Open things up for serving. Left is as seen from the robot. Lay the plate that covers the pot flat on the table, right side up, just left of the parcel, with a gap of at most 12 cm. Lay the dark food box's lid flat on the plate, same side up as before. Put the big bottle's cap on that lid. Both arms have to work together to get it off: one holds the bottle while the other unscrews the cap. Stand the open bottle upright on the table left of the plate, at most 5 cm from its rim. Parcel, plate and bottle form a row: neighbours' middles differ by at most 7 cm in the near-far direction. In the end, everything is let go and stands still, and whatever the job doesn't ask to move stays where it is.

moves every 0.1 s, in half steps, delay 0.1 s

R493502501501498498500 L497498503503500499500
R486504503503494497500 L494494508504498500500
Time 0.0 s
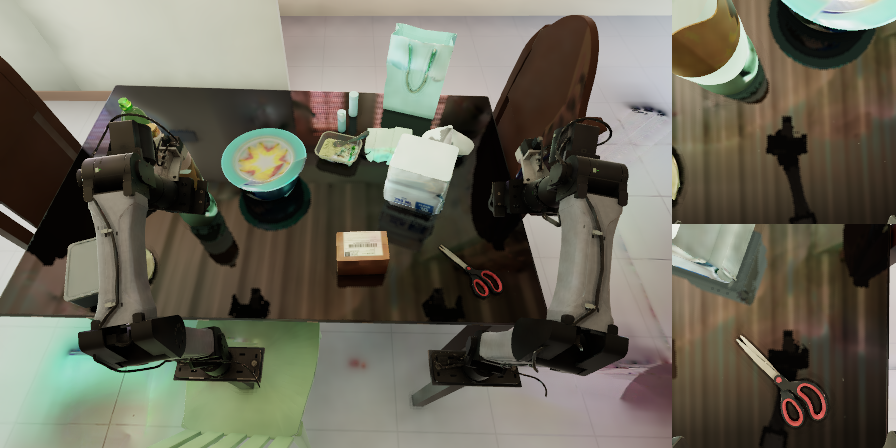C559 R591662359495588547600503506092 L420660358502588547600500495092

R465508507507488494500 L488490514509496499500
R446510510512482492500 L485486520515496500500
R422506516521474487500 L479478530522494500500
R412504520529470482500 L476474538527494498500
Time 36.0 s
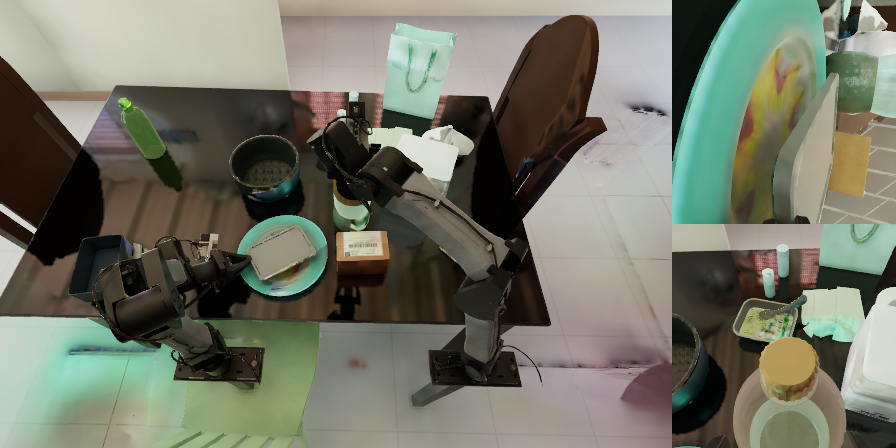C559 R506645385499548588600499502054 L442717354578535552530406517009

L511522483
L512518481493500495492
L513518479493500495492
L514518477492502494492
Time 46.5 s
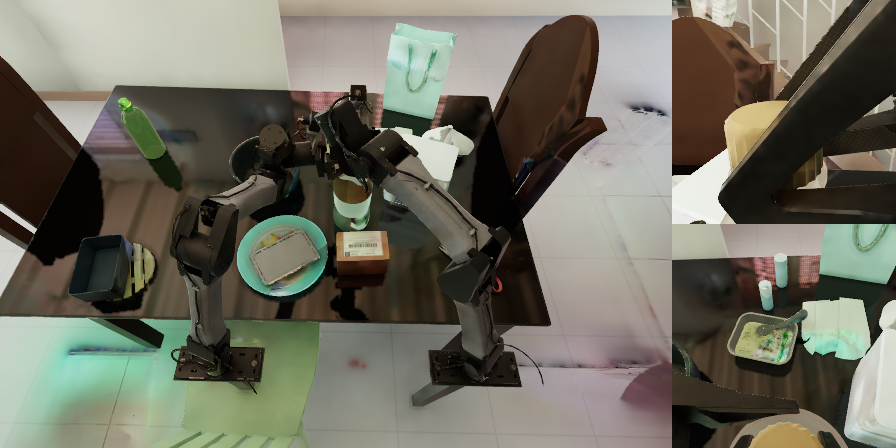C559 R507647399499549587600500501030 L512658394599488503503500400071

R499500497500500500495
R499500497500496500506
R499498497500492500500
R497498497501474498500 L500502500500504500500
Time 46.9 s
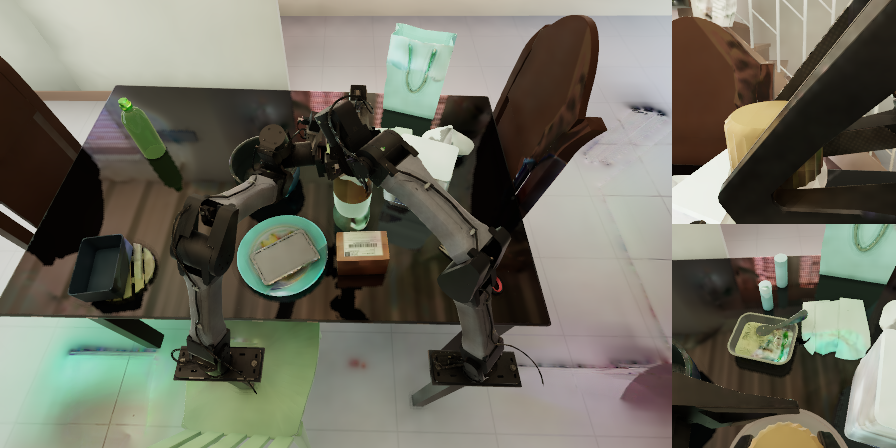C559 R507647399499548588600500501030 L512658394599488503503500400071

R496496498501458498500 L501502498
R491494496499432497500 L501502498500510500500
R487494499499414497500 L500502500499512502500
R484494498500402496500 L501502498499516502500
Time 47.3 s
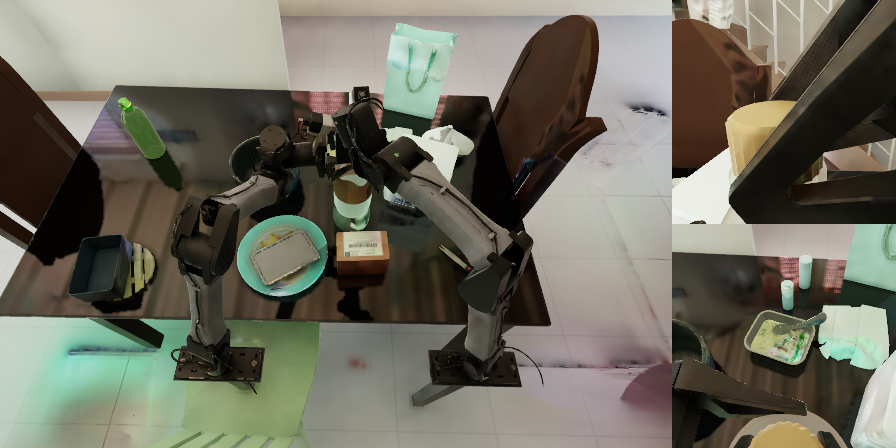C559 R507647398478548585597501524030 L513658393599487501501501400071

R481492494502396494500 L499502497499516502500
R479492489505394493500 L498502495501518503500
R478494485507392494500 L495502491500520504500
R480494481506392496500 L496504488502522505500
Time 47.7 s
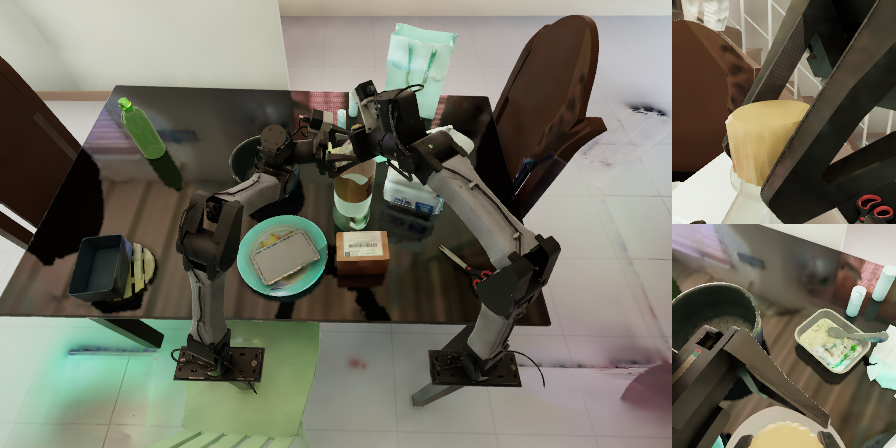C559 R507647397442549565575501566030 L513658394599486497497499400071

R480494481505392498500 L496504490502522505500
R482494482504406500500 L494504489502520505500
R488494478504420500500 L497504486504520506500
R492498473504442500500 L499504480505520504500
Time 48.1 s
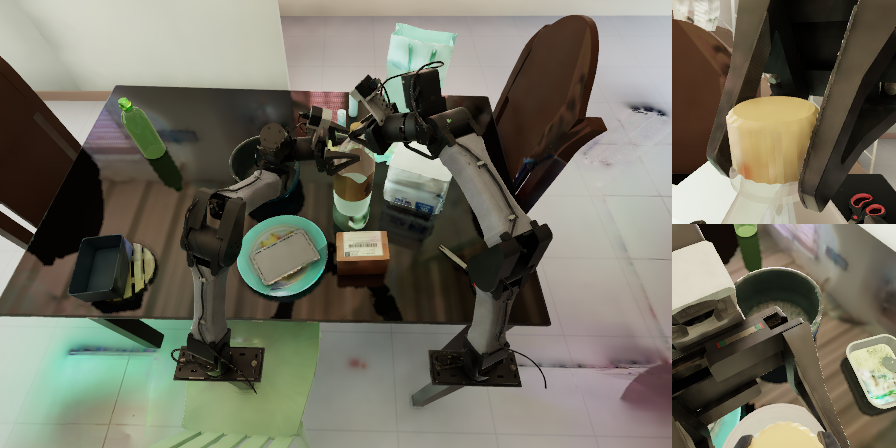C559 R506646397420549535540500592030 L512658395599486494494498400071

R495504474500460500500 L499504480505518504500
R496504477497474503500 L499504482505514504500
R498492484497482507500 L498504488502510505500
R497474490500488511500 L500504494500508504500
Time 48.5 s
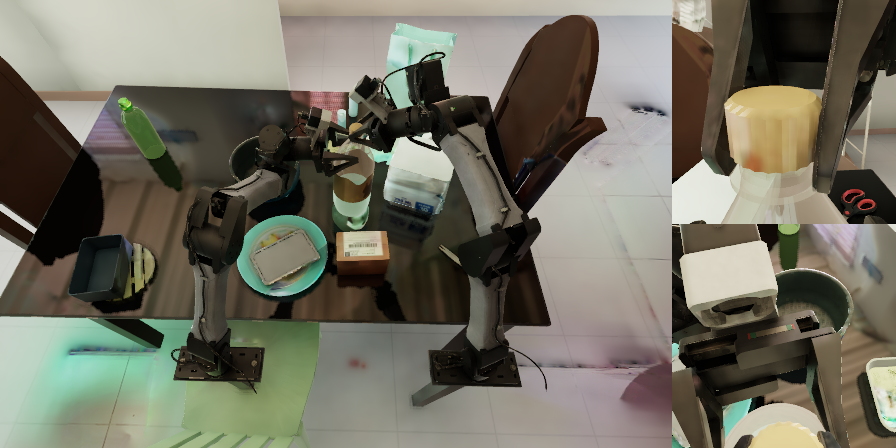C559 R506645394416549525527498596030 L512658394598486489488501401071

R498460495501490513500 L502502496500506504500
R500458496501494513500
R503468493497496512500
R509482489494500508500 L501500503497500501514
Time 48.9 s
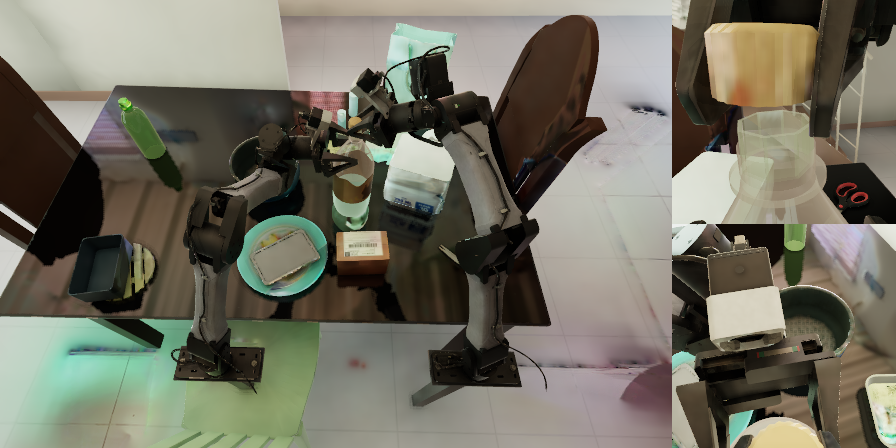C559 R505641394414545525525496597030 L512658393598488485485502401071

R515480485493504506500
R525478471495514507500 L500500504496496498505
R539472458496524505500 L498488504502494496500
R556472443498538504500 L500482504502492496500
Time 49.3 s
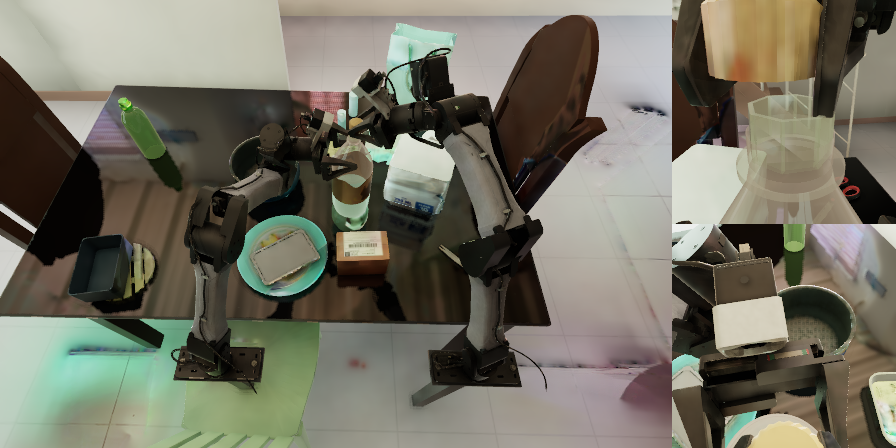C559 R507641391415545526529500596030 L512660392598490483483499401082

R564470444501548503500 L500476504502488496500
R562466454506550502500 L500458504502480494500
R556458463509550504500 L501440503504474495500
R541462478508540506500 L500428500506472496500
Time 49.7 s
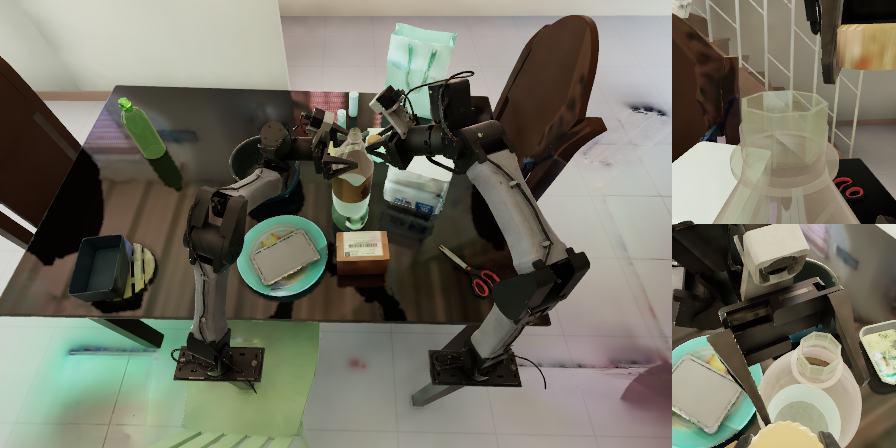C559 R517641381424548543549501587030 L512660394599490488487497401081

R531472487507532505500 L501416498507470494500
R520476499507522505500 L500416496509472493500
R511480505505514504500 L499422493511476494500
R506476502507508505500 L497438492511482494500
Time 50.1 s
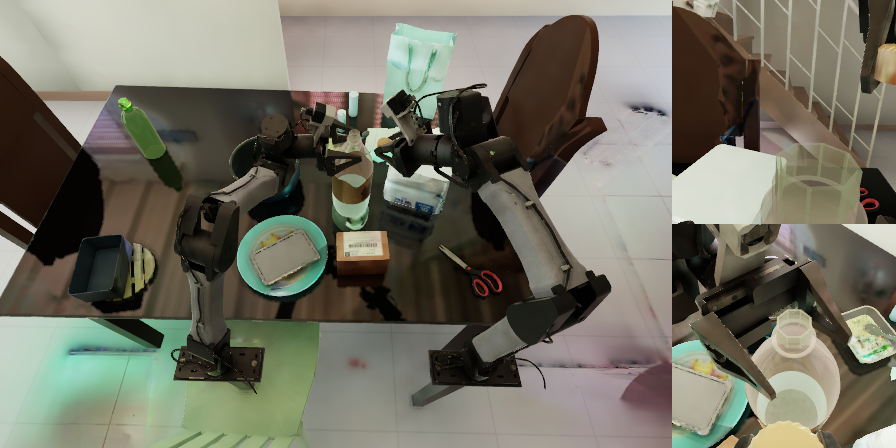C559 R520641380430549552559500580030 L513655395600491498498496400081

R503474499507506505500 L495446491509488493500
R501474498507504505500 L495450487511492494500
R502474496507502505500 L494446482512494492500
R502474496507502505500 L494448482512494492500
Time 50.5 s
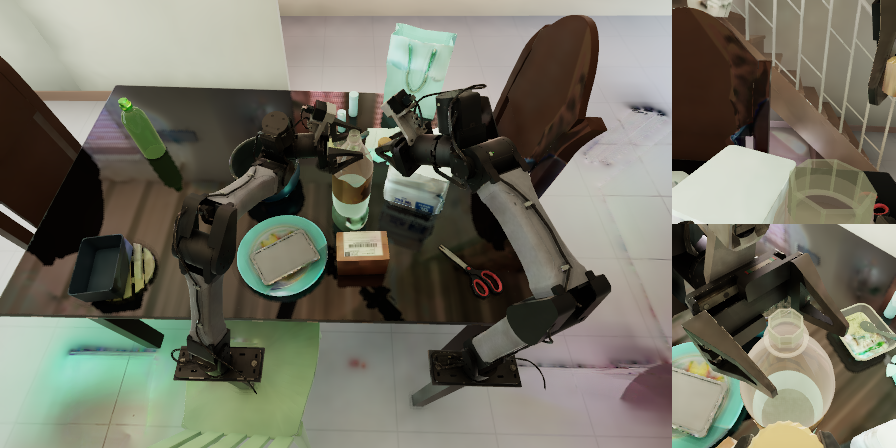C559 R520640380430548553561500579030 L514655395600492501500495400081

R502478496507500505500 L493446484512494492500
R502484496 L493448484512496492500
R500492500 L495456485511498494500
L498472488509500495500
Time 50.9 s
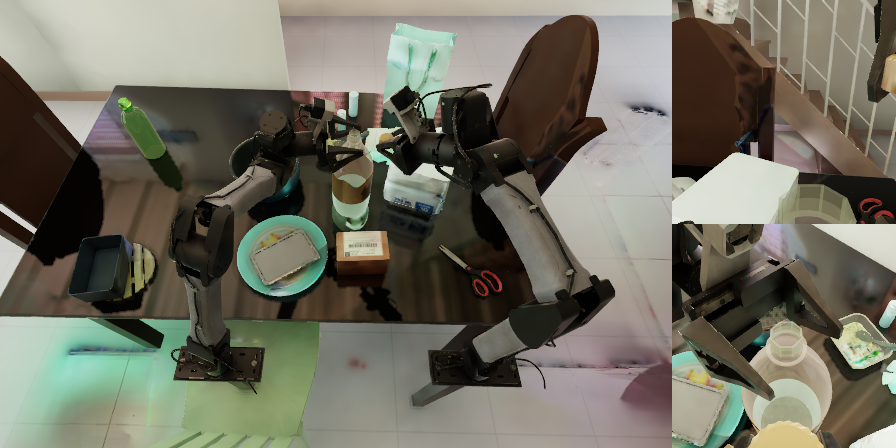C559 R520637380430545555561499579030 L513649394599489503503498400081

R499506502 L500490494
R499506502
R499506502 L499506502
R499506502 L499506502
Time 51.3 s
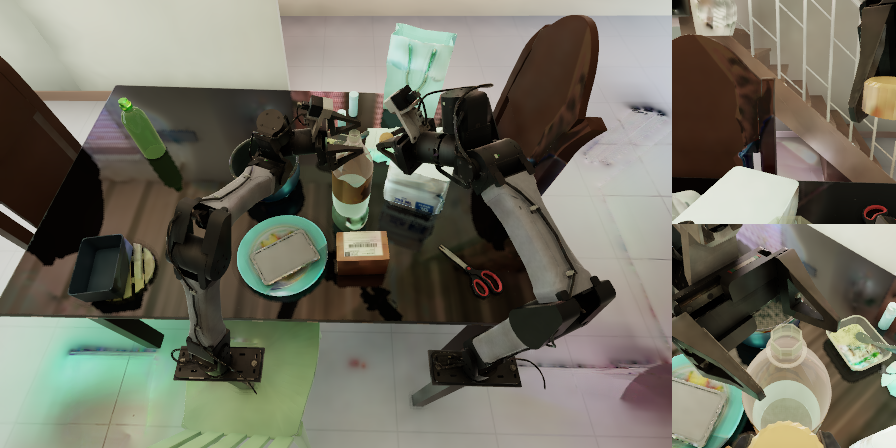C559 R520637380430545555561499579030 L513647393599488503503501400081

R499506502 L501506503
R499506502 L501508503
R497506501 L501508503
R497506501 L501508503
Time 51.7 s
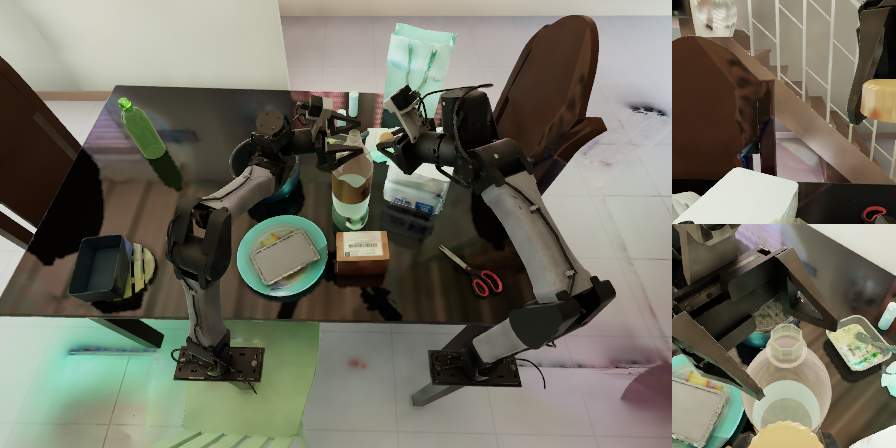C559 R520637380430545555561499579030 L513647393599488503503501400081

R498504499 L501508503
R498504499 L501508503
R498504499 L501508503
R498504499 L501508503499500502460
R497504501 L501508503499500502460
R497504501 L501508503499500502460
R499504502 L501508503499500502460
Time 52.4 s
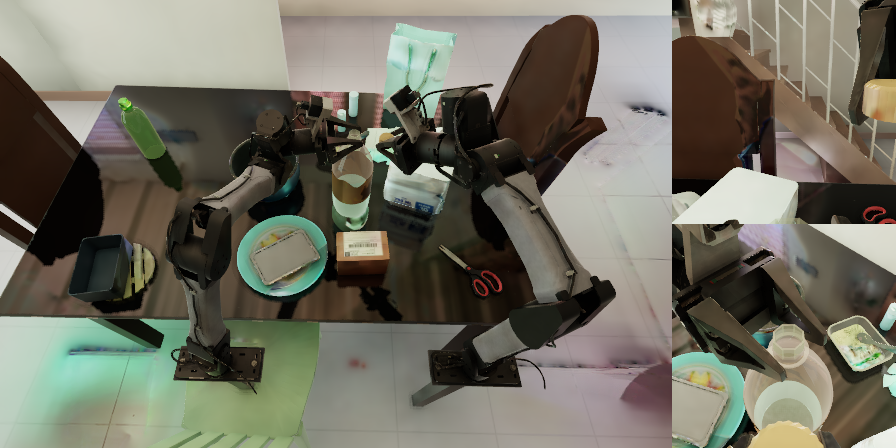C559 R520637380429544555561499579030 L513647393599488503503501400032

R499504502 L501508503499500502468
R499504502 L501506503499500502470
R499504502 L498506504497500501470
L499506502497500501470
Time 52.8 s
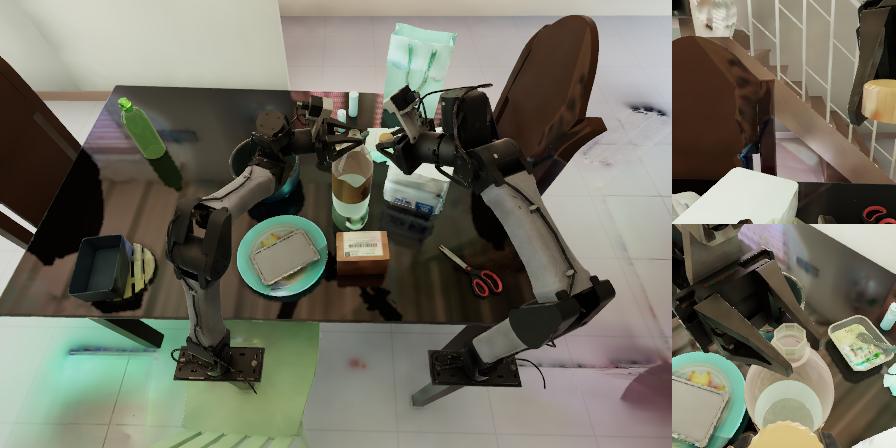C559 R520637380429545555561499579030 L513647393599488503503501400031

L499498502
L499492502
L499472502
L499452502
L499422502
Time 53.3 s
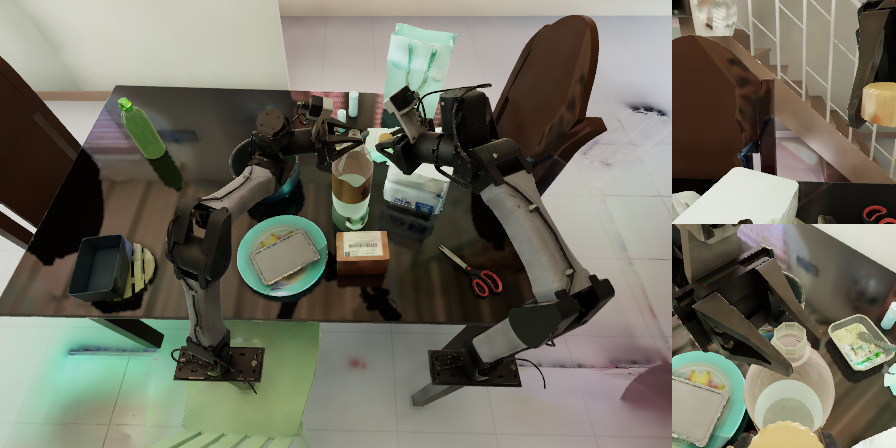C559 R520637380429545555561499579030 L513647394599489503503500400030

L499392497
L497374492509500495490
L493368486511500494474
L490372483521500491476
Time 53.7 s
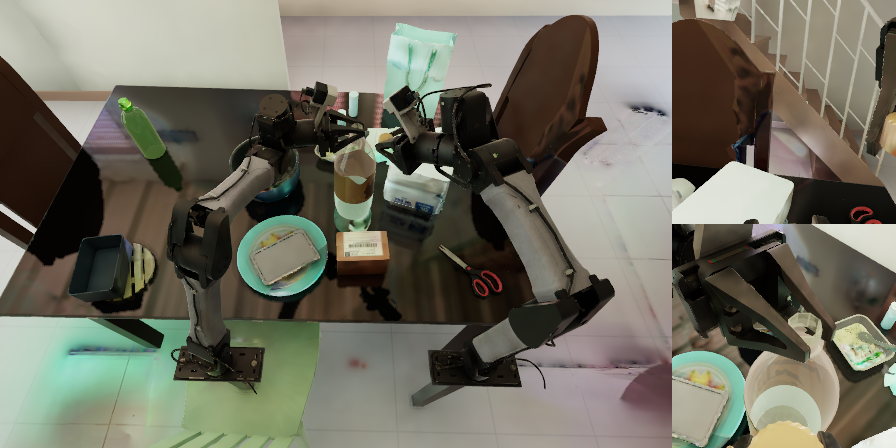C559 R520637380429545555561499579030 L514642396600494504503489401025

L489376480524500488476
L490390477527500487476
L490402477527500487490
L490408477527500487490
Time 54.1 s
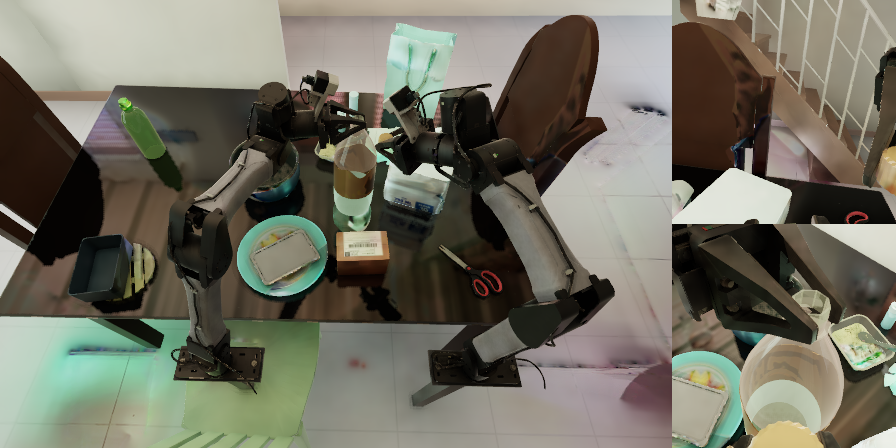C559 R520637380429545555561499579030 L514639396600495504503488401025

L488404478528500485490
L488400476529500486490
L488398476530500484490
L489404474529500486490
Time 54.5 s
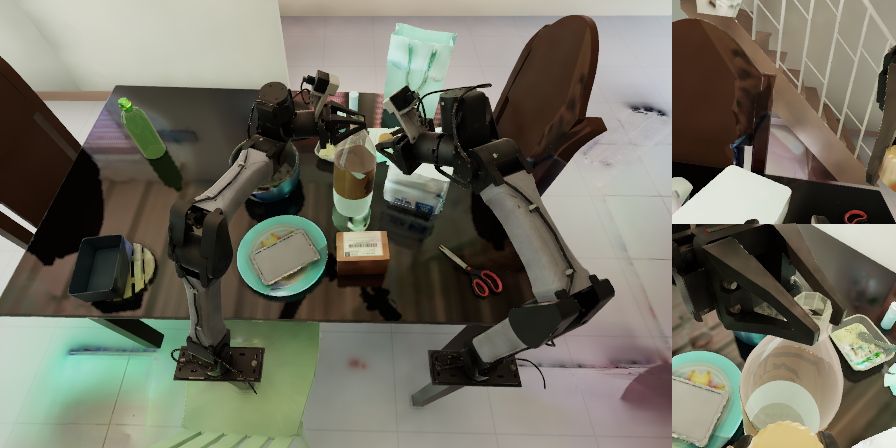C559 R520637380429545555561499579030 L515637396600494504503489401025

L490420477524500488490
L491440479521500491490
L491450481516500492490
L492460482514500493490
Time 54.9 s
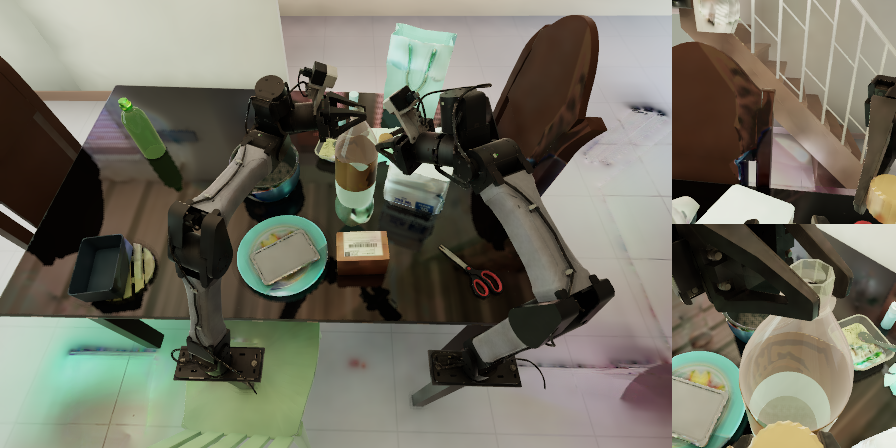C559 R520637380429545555561499579030 L514632395600491503503494400025

L494464482513500495490
L493470484510500496490
L494478489507500499490
L496488494
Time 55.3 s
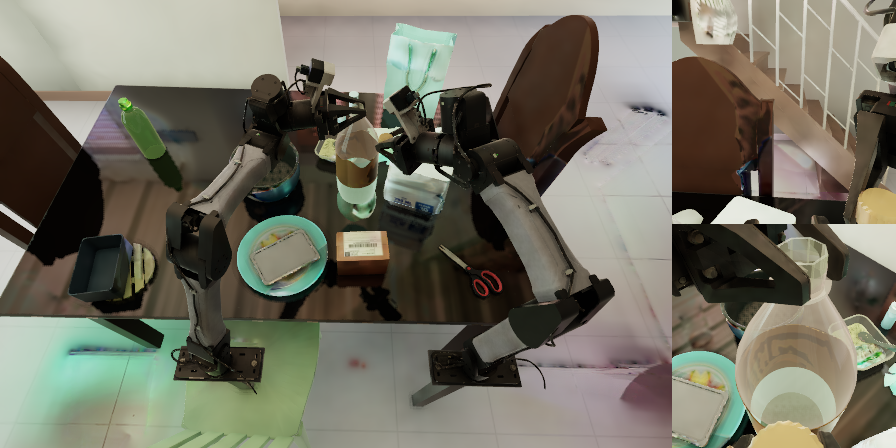C559 R520637380429545555561499579030 L514627393599489502502499400025

hold
L501508507
L501510507
L501510507
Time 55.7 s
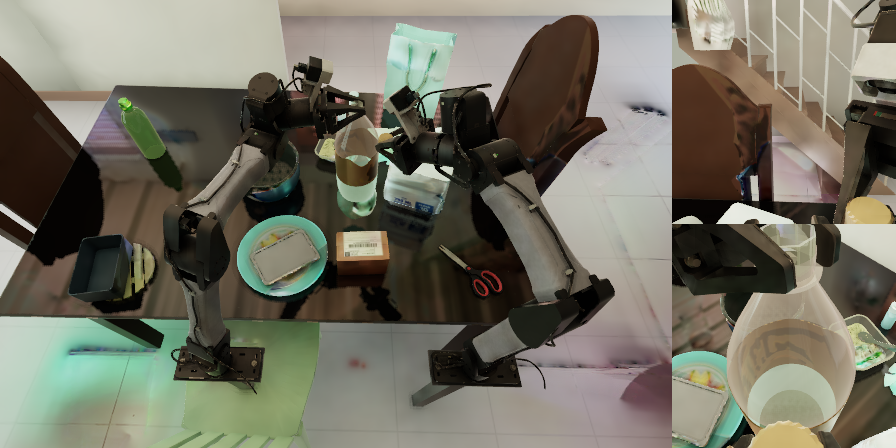C559 R520637380429545555561499579030 L513626393599488502502500400025

L501508507
L501508507
L501508507
L501510507
L501510507
L501510507
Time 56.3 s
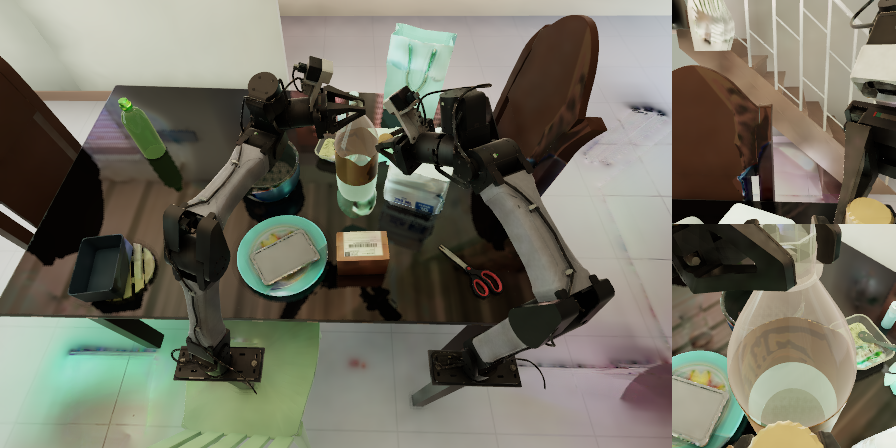C559 R520637380429545555561499579030 L513626393599488502502501400025

L501508507
L502508505
L496506505498496499490
L488506502498494499490
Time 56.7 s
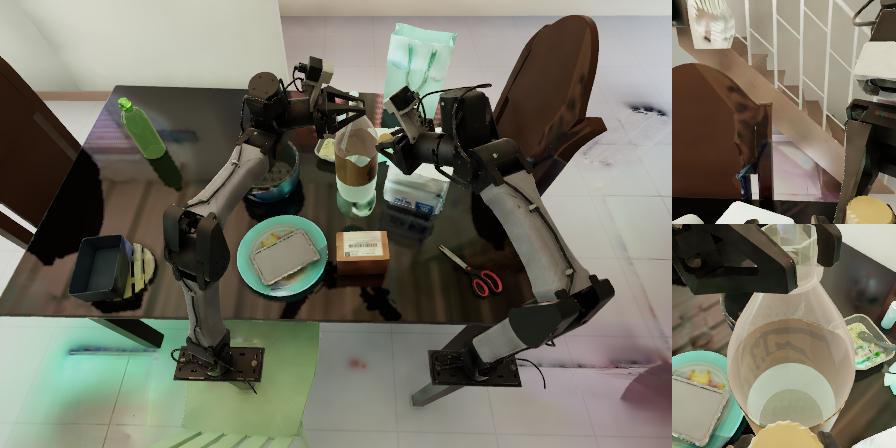C559 R520637380429545555561499579030 L513626393599489502502500400025

L472506499498486499490
L454506496498480499490
L427502489500468500490
L406492481503460497490
R494506498 L381486473505450498490
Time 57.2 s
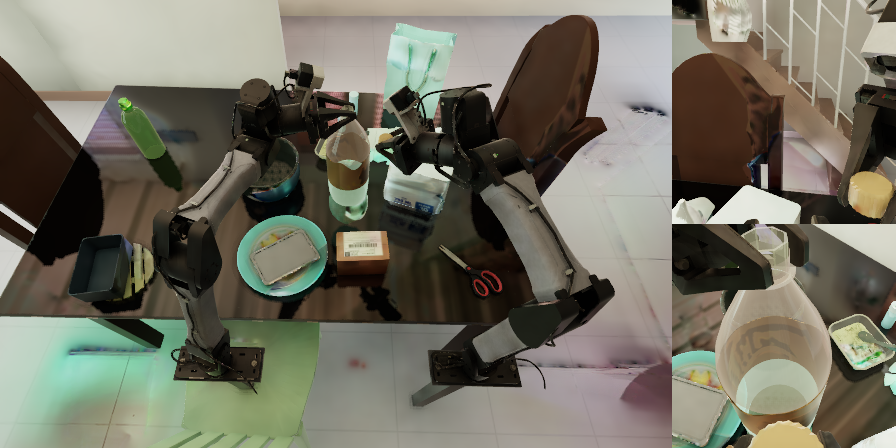C559 R520637380429545554561499579030 L505629392599490514514498401025

R489510495 L367488471505444498490
R473528491 L355494473503438497490
R457544489 L349504477503434499490
R438558483502504501500 L346514480501430498490
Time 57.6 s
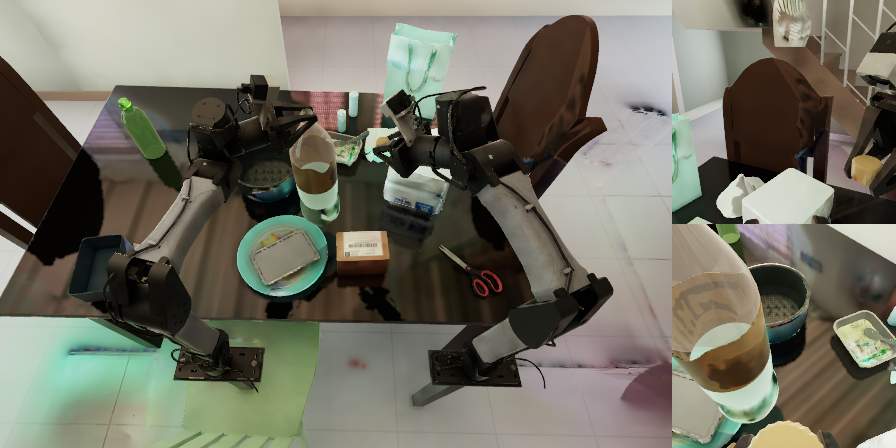C559 R516644378429548550558502581030 L483625386590488543543500410025

R429552484507510503500 L345520484498430499490
R416554483513512505500 L344524486498430499490
R409558484516514509500 L344524486498432499490
R407562490516516509500 L345528484498432499490
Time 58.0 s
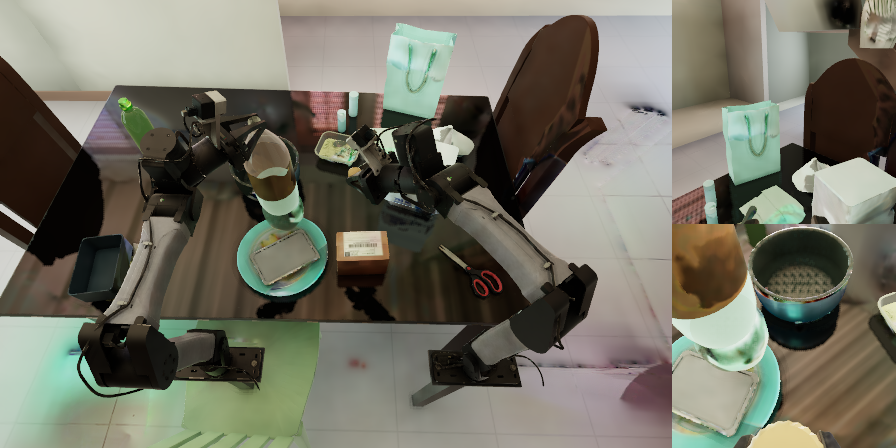C559 R501661371429553545555503583030 L458625382567488573573501432025

R405564495517518511500 L345528482498434499490
R400570502515520511500 L352530482498438499490
R396588505511520509500 L356528482500440500490
R396598505510520508500 L373530487500448500490
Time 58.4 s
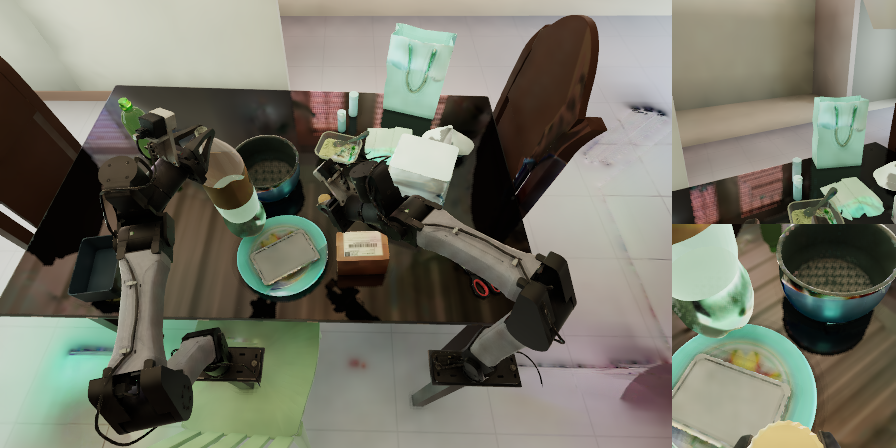C559 R484677365429553546555501583030 L432626378537489592593500463025

R397594503511520511500 L388528489500454500490
R402590503511518511500 L412528492502466501490
R404586502510518513500 L429526493504472500490
R422574507510518513500 L456530497504484500490
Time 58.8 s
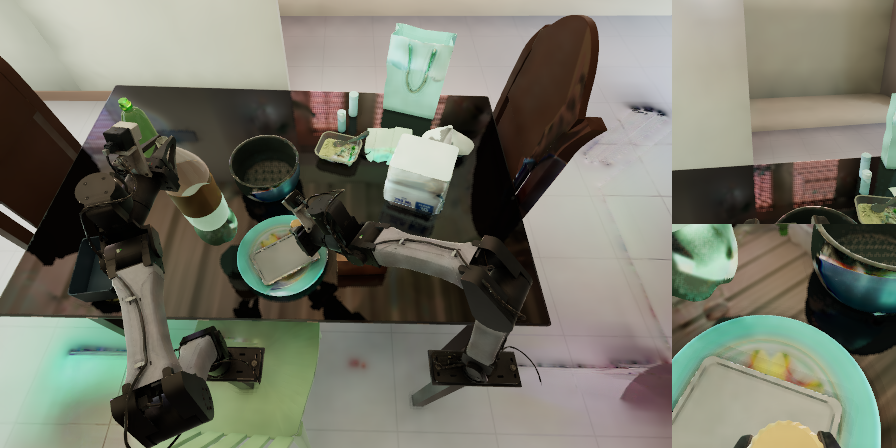C559 R466697361430554547556500583030 L416630375513491599599499487025

R433562509510518513500 L476530501506492502490
R453544520512516513500 L492540503507498503490
R465534527512514513500 L499546502511502505490
R476532531511514515500 L501544503513502505490
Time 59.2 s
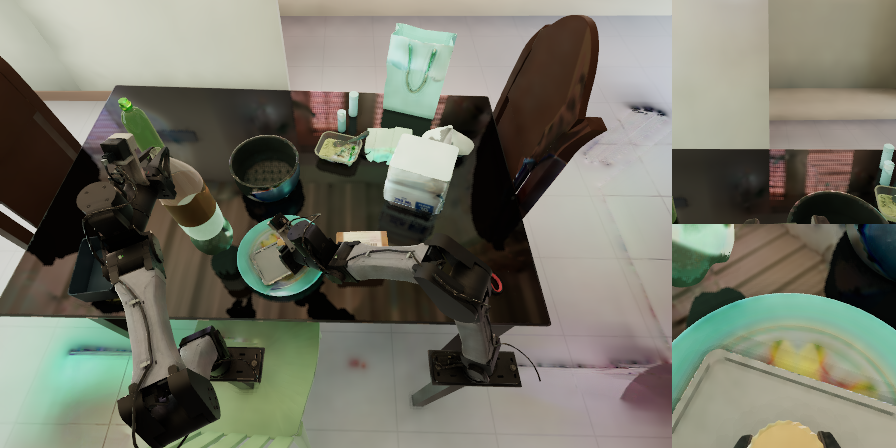C559 R459712359432555548558500582030 L412639375508496600600497492025

R482540529512512513500 L504532502517504507490
R488540525510512513500 L504510500520504508490
R494540519509510510500 L507494499522504509490
R500532515508510507500 L507488499520504508490
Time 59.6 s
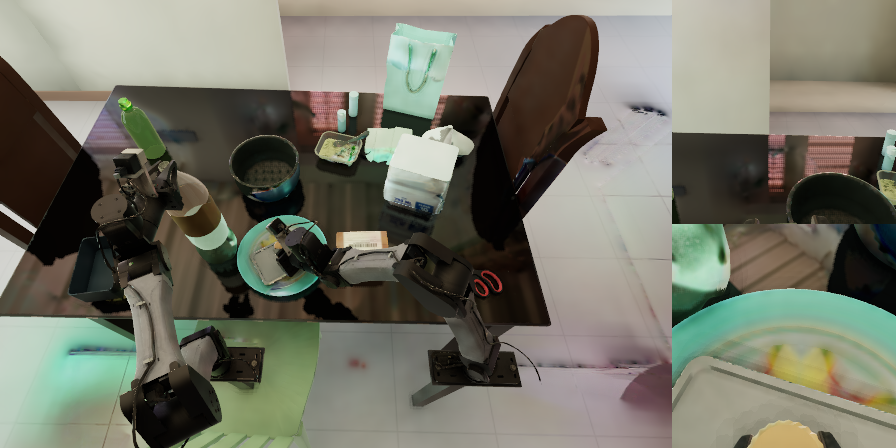C559 R456720362431552550559500581030 L412646375508496600600496492025

R505524513506510507500 L506488500519504508490
R506516511507510505500 L506488500517504507490
R508510512505510504500 L506488500515504506490
R509508510505510504500 L506488500515504506490
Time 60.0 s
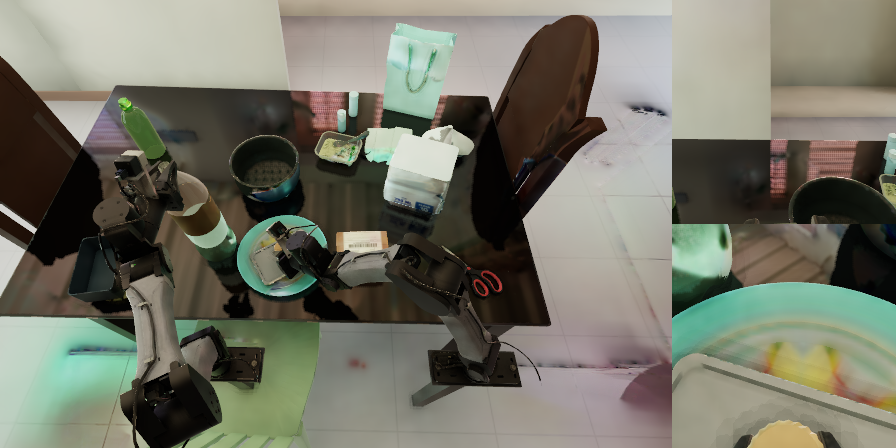C559 R455721362430550551559501581030 L412646375508495600600497492025

R509510510504510502500 L506488500515504506490
R511512509504510502500 L506488500513504505490
R511512509504510502500 L506488500511504505490
R510512506502508501500 L506488500507504503490
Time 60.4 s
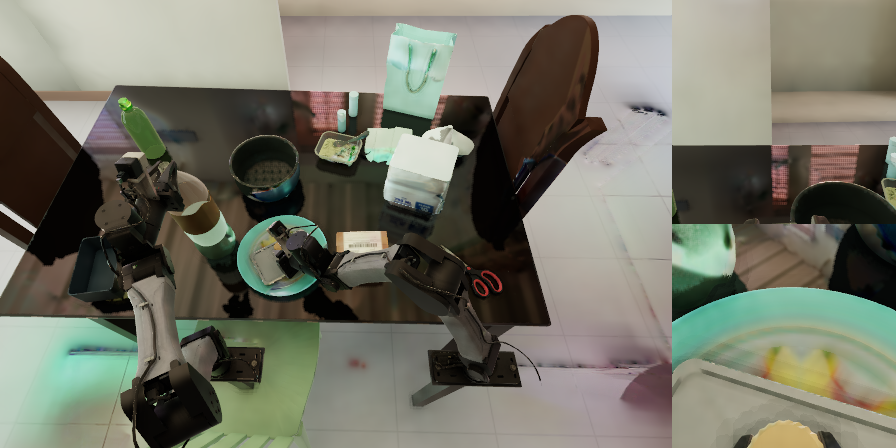C559 R455722363430549552560500580030 L412646376508491599600499492025

R505506504502506501500 L504488500506504502490
R503504503 L504488500506504502490
R502504501 L504490500
R501504498 L502492501
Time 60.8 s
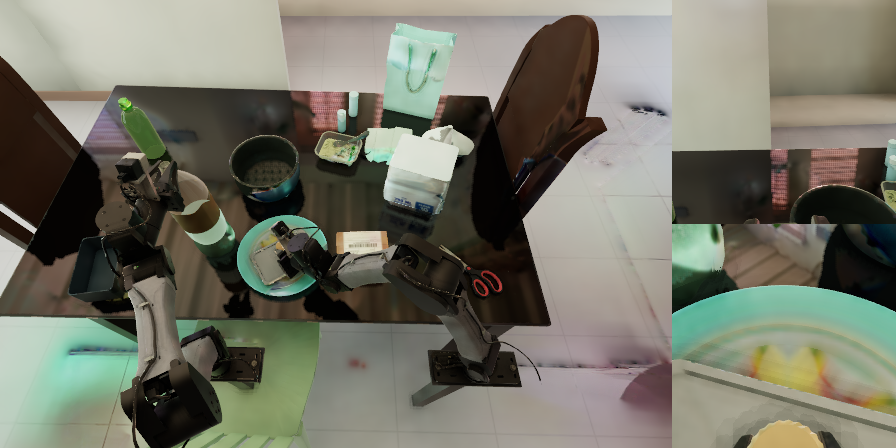C559 R456722364431548555563500578030 L413645375509489599600500491025

R500504496 L499496502
R500504496
R500504496 L497502503
R500504496
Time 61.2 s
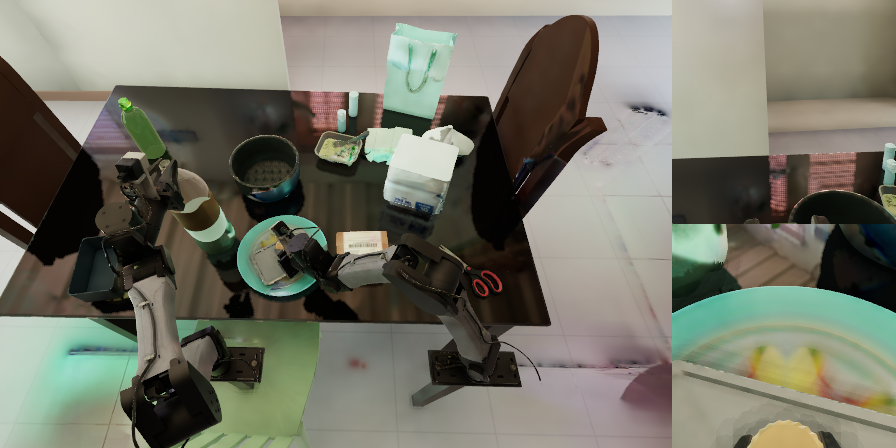C559 R456722364432547555563500578030 L413645376510488599599501490025

R500504496
R499504497
R501504498
R501506498 L498502499
R501508498 L498504499
R501510498 L500510500
R499512497 L500516500
R501512498 L500518500
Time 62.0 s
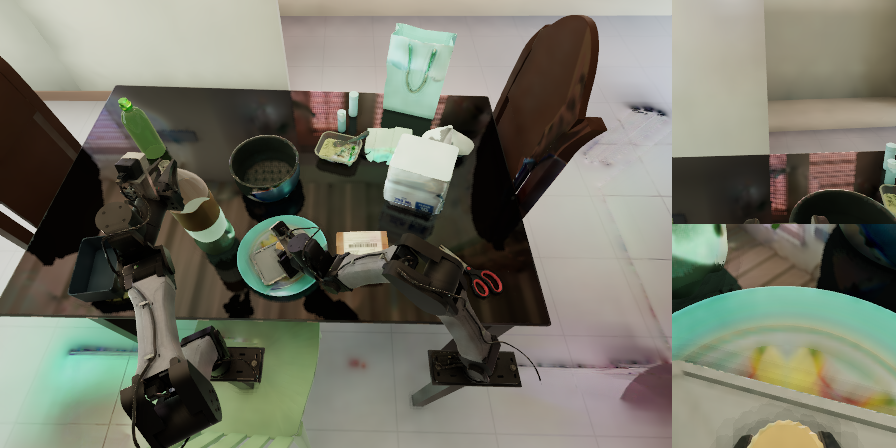C559 R456722364431547555563500578030 L413646376510488599599500490025

R502512496 L500516500
R503512497497498497518 L500512500498500499538
R502512496497498497518 L500512500498500499538
R502512496497498497512 L499516502494500498530
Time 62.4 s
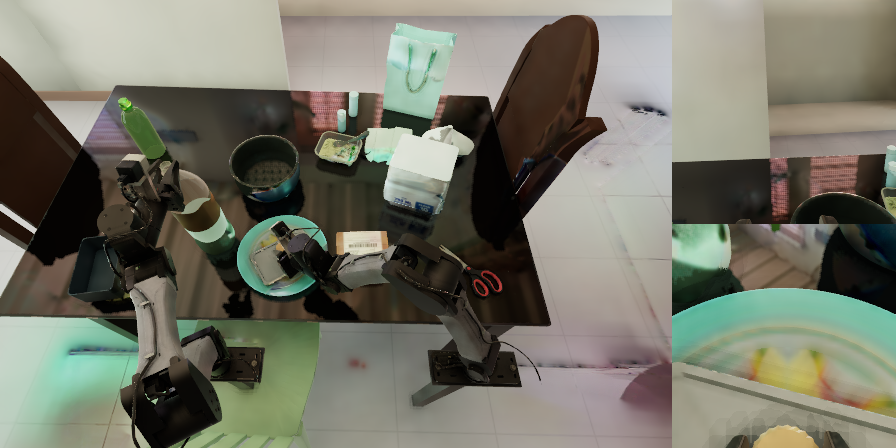C559 R456722364431546556563500578047 L413641375511480597599505490060

R503512497 L496548509480498492500
R503512497 L492568514473498487500
R502512496 L491570516471498486500
R503512497 L491570516471498486500
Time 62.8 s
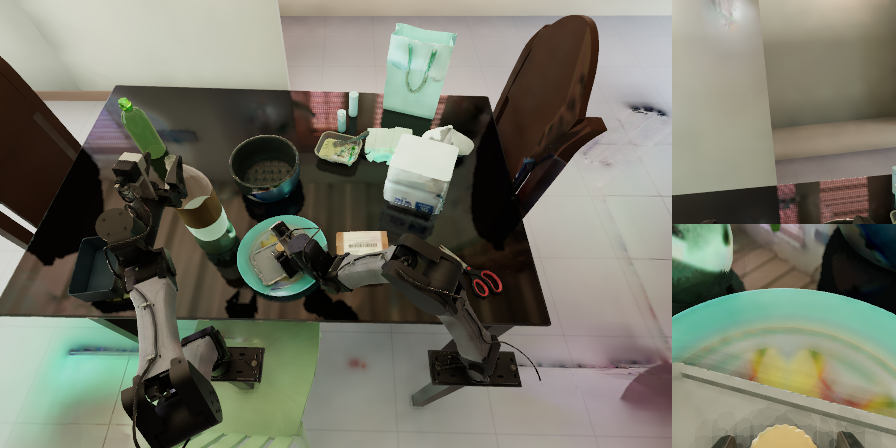C559 R456722364431546556563500578048 L413638374511476596599508490061

R506504496 L491562511471498486500
R507496494 L491552507471498486500
R516474487 L492520494474498489500
R524452479 L492486482480498492500
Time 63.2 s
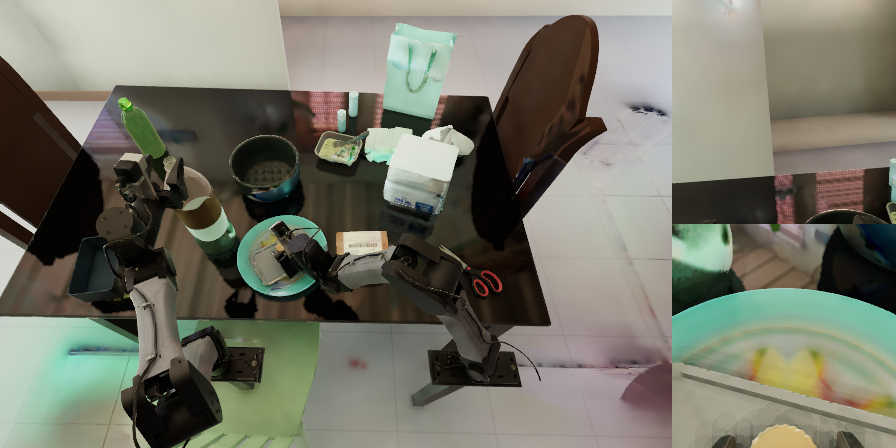C559 R456722364431546556563500578048 L413641375510482598599504490061

R538422466 L495456470483500493500
R543390457 L501452466483504493500
R537370461 L504482476480506492500
R529358471506502511500 L505510487477506488500
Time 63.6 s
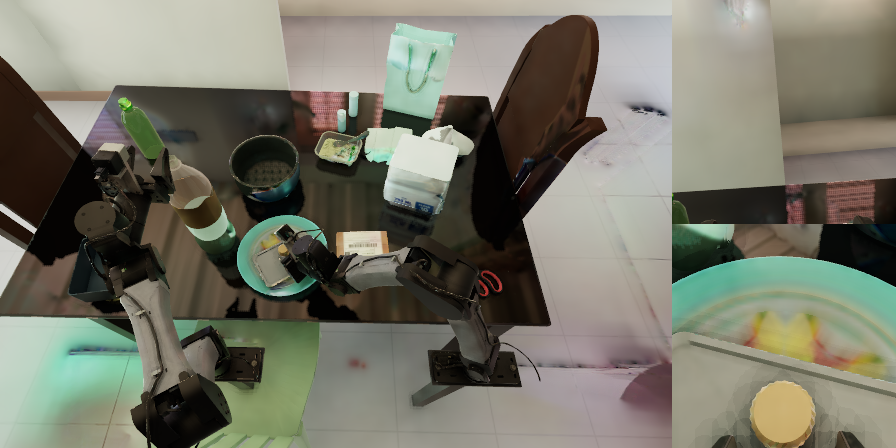C559 R463718357434554552561499579048 L411626369507478597600508495061

R520378482507502514500 L505536498476508486500
R520404489506504511500 L505542504476506486500
R512428496507504509500 L503536503479506487500
R508436501506506511500 L505532504481506488500
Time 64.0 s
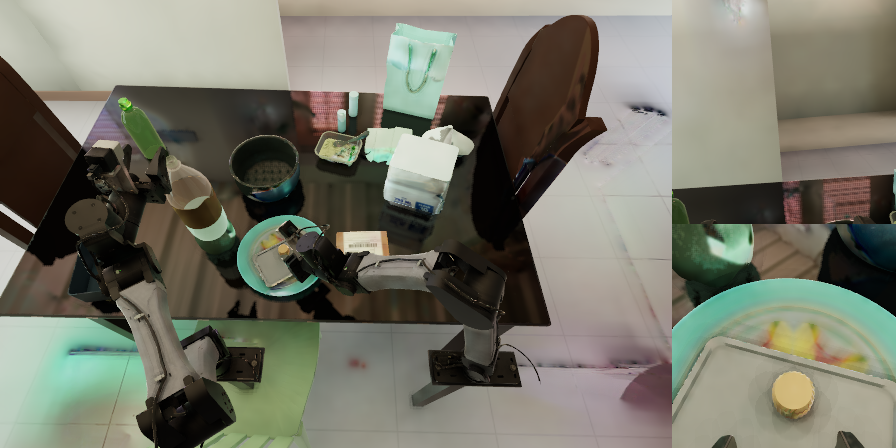C559 R465710354433554551560499580048 L411627368508481598600506493061

R504432506507506514500 L506528502483506489500
R501428509509506515500 L504528502485504489500
R499426508509506515500 L501528503484504491500
R498424510510506517500 L501526503488502493500
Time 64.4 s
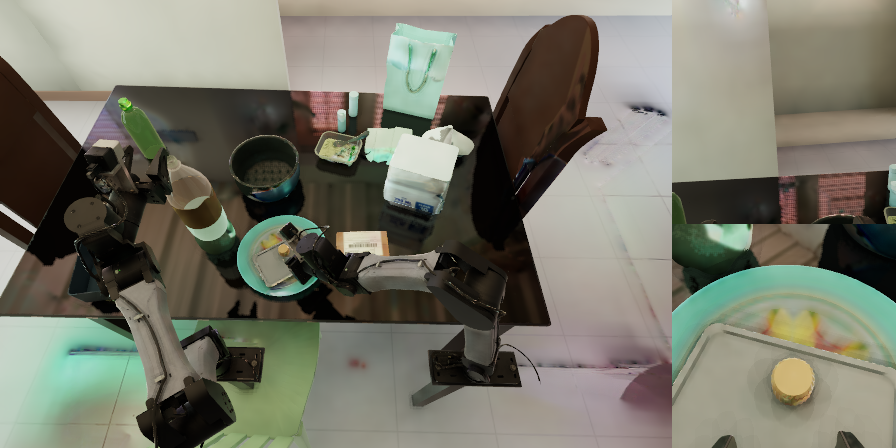C559 R466710353434555551560499580048 L412628368509484598600504492061

R498428510510506517500 L501520503490502494500
R496444509507504514500 L501514503493500495500
R495466507505502509500 L500506500
R493486506
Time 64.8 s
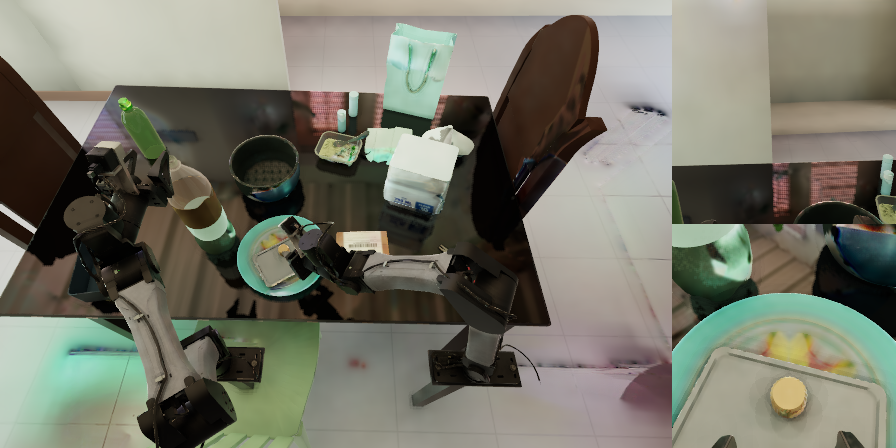C559 R466703354432550554562500578048 L412631368509489599600500491061

R494490504 L501496498
R494490504 L503496499
R494492504 L502496501
R495494502 L500496500
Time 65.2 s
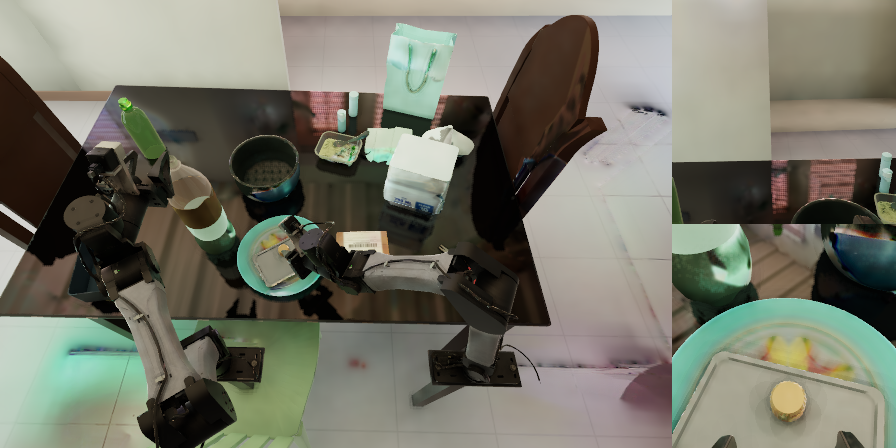C559 R466702354432549554562500578048 L412631368509489599600500491061

R497496503 L501496498
R497496503
R497498501
hold
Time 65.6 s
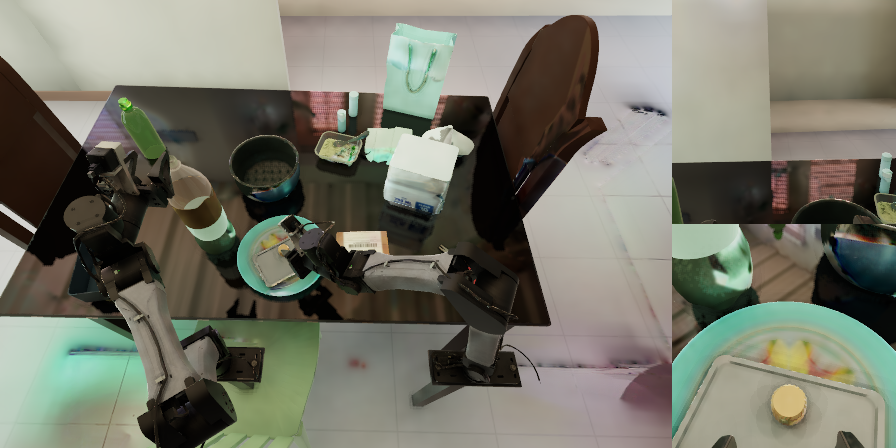C559 R466702354432549554562500578048 L412631368509489599600500491061

hold
hold
hold
hold
hold
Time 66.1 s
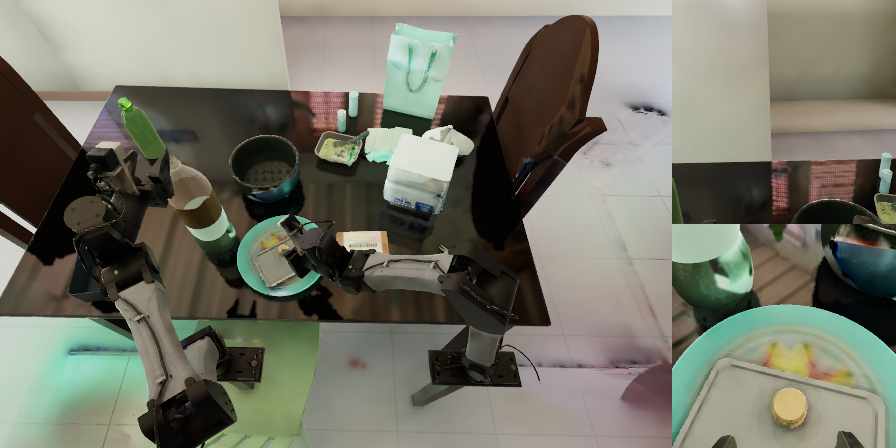C559 R466701355431548555562500578048 L412631368509489599600500491061

hold
hold
hold
hold
